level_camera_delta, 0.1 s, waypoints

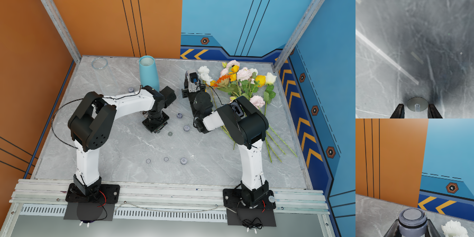R 66 670 620, -21 -15 97, 97 -11 20, 25. L -76 819 425, 0 100 -1, 72 0 69, 26. Camera 837, 2 86 51, 100 -2 0

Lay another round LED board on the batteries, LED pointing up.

R499499500501499500475 L501502502500500499500
